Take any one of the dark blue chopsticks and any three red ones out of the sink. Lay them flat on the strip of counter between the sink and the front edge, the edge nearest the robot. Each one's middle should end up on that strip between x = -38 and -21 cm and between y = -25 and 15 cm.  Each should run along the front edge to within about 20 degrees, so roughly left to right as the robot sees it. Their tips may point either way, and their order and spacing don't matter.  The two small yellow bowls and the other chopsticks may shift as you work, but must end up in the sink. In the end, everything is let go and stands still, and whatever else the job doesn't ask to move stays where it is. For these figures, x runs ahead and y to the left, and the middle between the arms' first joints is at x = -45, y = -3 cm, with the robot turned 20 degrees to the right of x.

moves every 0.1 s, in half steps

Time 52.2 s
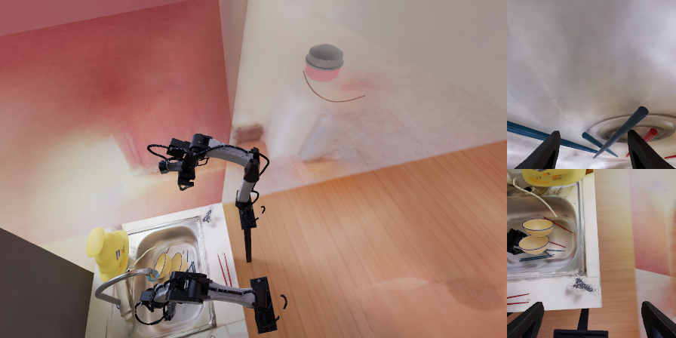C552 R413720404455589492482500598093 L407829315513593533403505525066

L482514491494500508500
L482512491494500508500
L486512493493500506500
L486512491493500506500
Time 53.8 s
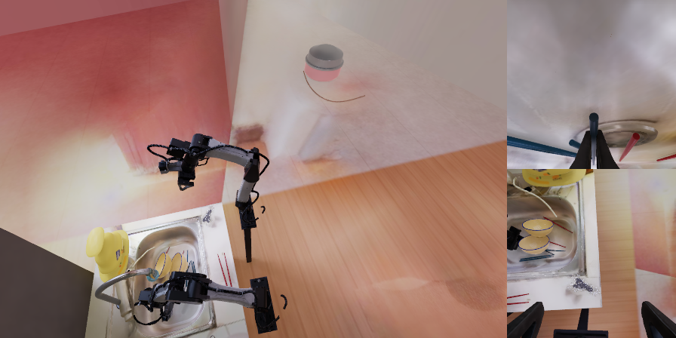C552 R413720404455589492482500598093 L403830314508595531403500525006

L513508500500502496495
L514498498
L514490498
L517474497
L519460493502502496495
L521458492
L524456491504502497495
L519456493
L513456495
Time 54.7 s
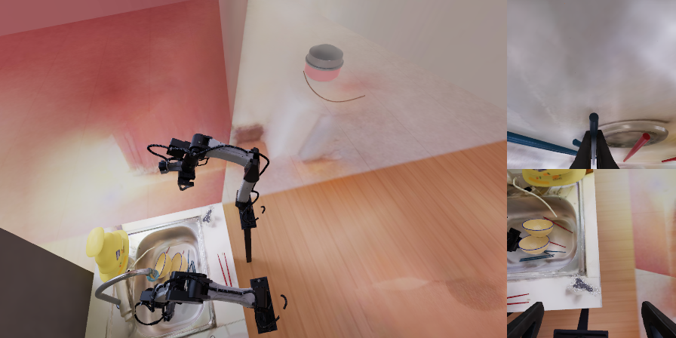C552 R413720404455589492482500598093 L405830314510595531403502525006

L505456498
L505456498
L505456498
L505456498
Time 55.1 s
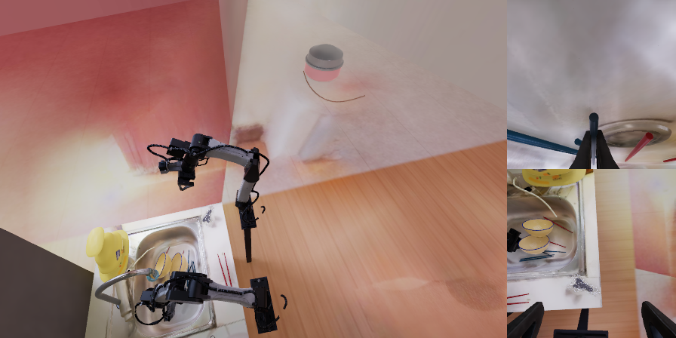C552 R413720404455589492482500598093 L406829314511595531403503525006

L501458498
L495464497
L495476497
L499492497
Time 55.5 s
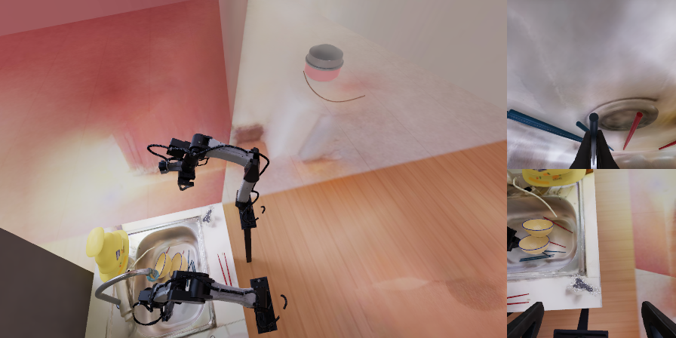C552 R413720404455589492482500598093 L405824314509595531404501526006

hold
L503504504
L501504503
L500504504
L500504504
L500504504
L500504504
L501504503
